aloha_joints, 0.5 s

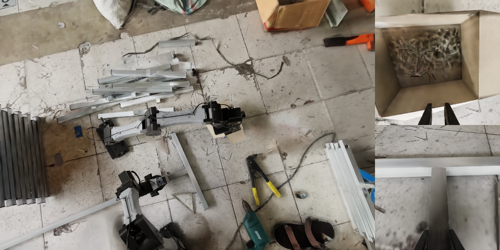R joints 93 116 63 -56 53 112, 120 -18 32, 81 -15 -57, -18 -98 1, 25. L joints -27 145 148 -78 2 -9, 479 51 104, 21 -14 -97, -32 -95 6, 16. Camera 229 -34 1169, 11 16 -98, 84 -54 0
[-0.470, 2.536, 2.584, -1.367, 0.031, -0.162, 0.17, 1.624, 2.019, 1.103, -0.981, 0.925, 1.956, 0.26]

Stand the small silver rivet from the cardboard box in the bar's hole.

[-0.468, 2.533, 2.644, -1.391, 0.033, -0.154, 0.17, 1.619, 2.020, 1.096, -0.968, 0.902, 1.952, 0.00]
